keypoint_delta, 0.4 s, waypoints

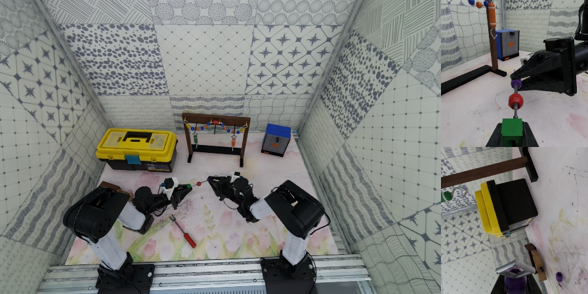R -29 757 436, -76 20 62, 1 96 -29, 16. L -128 747 389, 85 6 52, 52 -1 -85, 16. Camera 876, 1 77 64, 100 -2 0

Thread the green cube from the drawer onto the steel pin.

R500499500500516496500487504 L504501500493501511508500487
